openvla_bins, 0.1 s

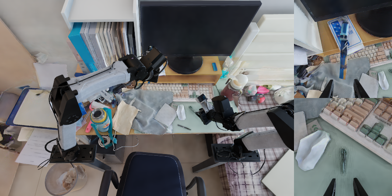R 287 77 927, -38 -7 92, 81 -51 29, 29. L 14 -118 805, 16 -14 98, 97 21 -13, 33. Camera 895, -1 -48 -88

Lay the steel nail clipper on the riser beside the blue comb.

128 128 128 128 128 128 83 128 128 128 128 128 128 91
